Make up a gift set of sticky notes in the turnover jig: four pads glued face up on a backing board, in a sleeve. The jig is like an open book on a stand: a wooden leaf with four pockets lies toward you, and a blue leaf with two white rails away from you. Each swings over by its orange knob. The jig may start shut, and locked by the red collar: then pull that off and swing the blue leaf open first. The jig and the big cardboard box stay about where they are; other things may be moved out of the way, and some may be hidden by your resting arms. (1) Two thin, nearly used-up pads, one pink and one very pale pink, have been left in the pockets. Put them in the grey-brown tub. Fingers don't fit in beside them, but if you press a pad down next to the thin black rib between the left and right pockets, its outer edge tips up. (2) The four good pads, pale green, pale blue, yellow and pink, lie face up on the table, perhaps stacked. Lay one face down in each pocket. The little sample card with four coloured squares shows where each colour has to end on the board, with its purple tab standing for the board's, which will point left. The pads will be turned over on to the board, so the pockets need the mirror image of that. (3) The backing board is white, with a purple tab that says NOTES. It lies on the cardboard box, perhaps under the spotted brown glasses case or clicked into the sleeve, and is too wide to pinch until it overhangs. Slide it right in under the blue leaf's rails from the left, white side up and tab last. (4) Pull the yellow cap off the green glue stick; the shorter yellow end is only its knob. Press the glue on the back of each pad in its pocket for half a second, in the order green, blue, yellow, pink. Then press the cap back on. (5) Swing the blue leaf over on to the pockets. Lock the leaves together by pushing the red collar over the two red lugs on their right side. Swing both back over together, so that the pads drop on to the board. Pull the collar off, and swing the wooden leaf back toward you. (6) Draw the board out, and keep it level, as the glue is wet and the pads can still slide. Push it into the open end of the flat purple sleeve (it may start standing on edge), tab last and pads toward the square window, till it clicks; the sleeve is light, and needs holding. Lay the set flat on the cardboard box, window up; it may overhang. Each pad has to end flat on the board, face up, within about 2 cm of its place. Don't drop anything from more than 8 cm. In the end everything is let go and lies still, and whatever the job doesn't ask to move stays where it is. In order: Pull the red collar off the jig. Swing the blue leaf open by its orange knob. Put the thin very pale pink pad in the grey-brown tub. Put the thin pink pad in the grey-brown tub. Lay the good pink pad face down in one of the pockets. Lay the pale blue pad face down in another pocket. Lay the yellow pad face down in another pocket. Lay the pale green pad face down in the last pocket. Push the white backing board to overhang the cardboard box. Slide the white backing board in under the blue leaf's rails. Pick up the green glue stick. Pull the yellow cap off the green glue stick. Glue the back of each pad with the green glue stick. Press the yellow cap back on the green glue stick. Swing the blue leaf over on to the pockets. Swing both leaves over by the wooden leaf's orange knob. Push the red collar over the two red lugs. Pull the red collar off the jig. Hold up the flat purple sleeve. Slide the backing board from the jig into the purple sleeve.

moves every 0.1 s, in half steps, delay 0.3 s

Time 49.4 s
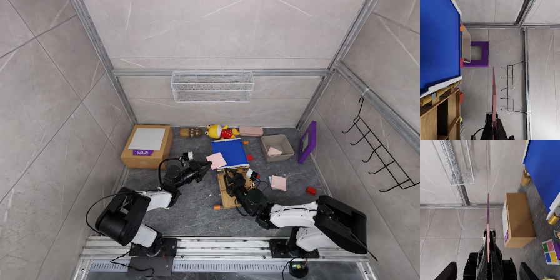C550 R516672347449500586499600499058 L501673358586500552500400499002

R482500532
R469498547
R461490559
R460486561
R469486547504496504486
R477488535503496503486
R487490521503498503492
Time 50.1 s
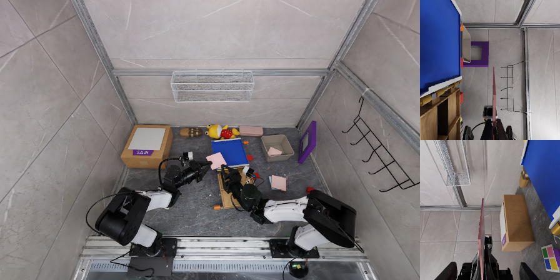C550 R512674353450502587501600498058 L501673358586500552500400499002

R491488513
R492490512503500503460
R495490512501500501460
R494492510501500501476
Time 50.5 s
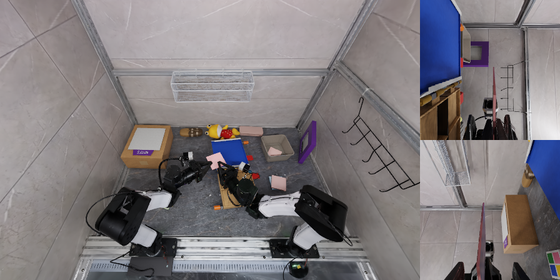C550 R510673357449501586500600499045 L501673358586500552500400499002

R495494512
R496494510
R496494507
R499494504
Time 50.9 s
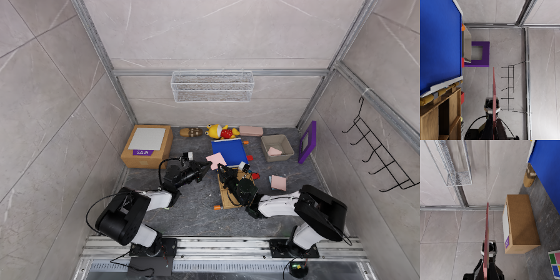C550 R509673357449500586499600499002 L501673358586500552500400500002

R500496506 L501496499
R500496503 L503496497
R500496503 L503496497
R501496501 L503498497
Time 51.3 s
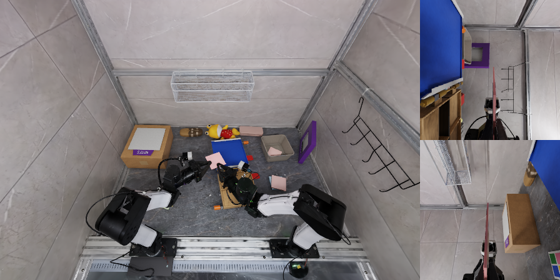C550 R509673358448501585500600499001 L500673359585500553500400500002

R501496501 L503498497
R501496501 L503496497
R501496501 L503498497
R501496501 L503498497
R501496501 L503498497
R501496501 L503498497
R501496501 L503498497
R501496501 L503498497
L503498497500502500540
L503498497500502500540
L499498501500500500525
R502514494 L488498511
R502518494497498495499 L479496503
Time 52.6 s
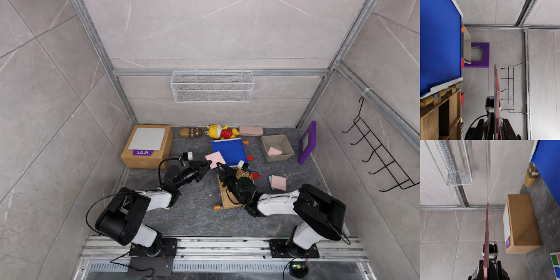C550 R508671359449499586499600500001 L502673358586500551500400500028

R502516494 L467498495
R509518481 L443500477
R517514469 L425506461
R536500468502502483499 L434510460
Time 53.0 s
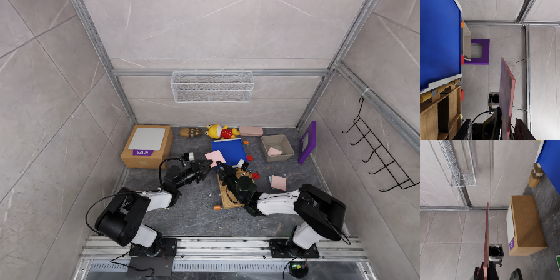C550 R508670359449498586497600501001 L502673357586500550501400500040

R552478474510506471499 L451508468
R568468502515512444499 L480514480493506502500
R578478529515516417499 L491518489492504503500
R588496551511518395499 L497518495493502502500
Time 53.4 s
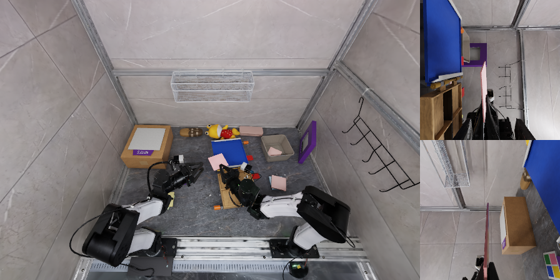C550 R512674357450502586502600499001 L491671353584498554500400497040

R587502558507514383499 L496516499494500500500
R585508554503508379499 L496514502
R585516549497502377499 L496512502
R585520546490496376499 L495510503
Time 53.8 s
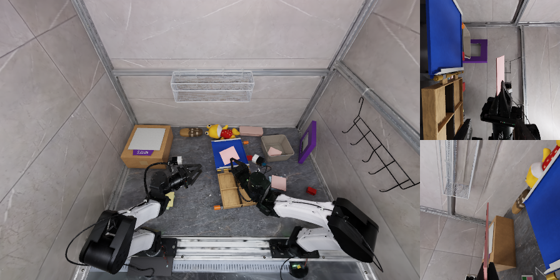C550 R524665360459506591529595507001 L489671350586499551500400498040

R586518547485492378499 L497506503
R589516547481488379499 L497502503
R589524547474484381499
R589540547466478382499
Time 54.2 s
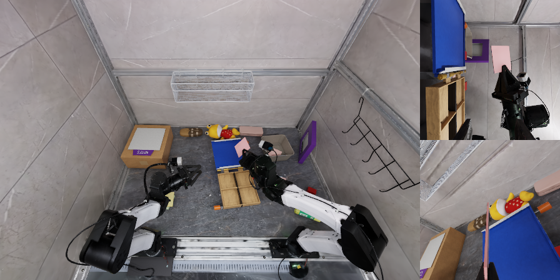C550 R542664372478525594580560503001 L489673350586500551500400499040

R592546547460474385499
R594548548456468389499
R594548548452464394499
R594552548446460398499
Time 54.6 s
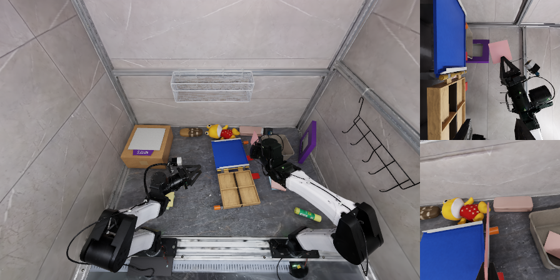C550 R558664383495542591600508502001 L489673350586500552500400500040

R596556548442456403499
R598562546436450409499
R601568546431446415499
R593576543430446428499
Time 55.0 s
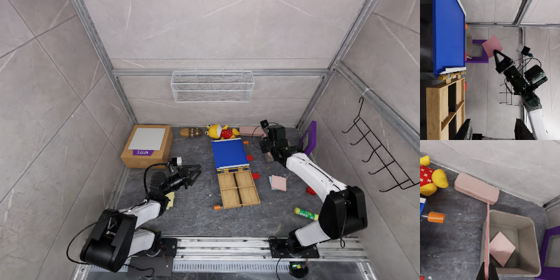C550 R575670394512560579590460516001 L488673350586500552500400500040

R584584537432446438499
R561598525443456455499
R542604519454464470499
R522606511471476485499
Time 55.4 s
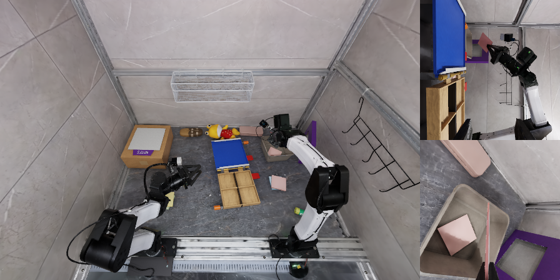C550 R591678404524572565565439544001 L488673350586500552500400500040

R511600515484484494499
R502576515494490498499
R498560514499494501499
R496538510500496503523
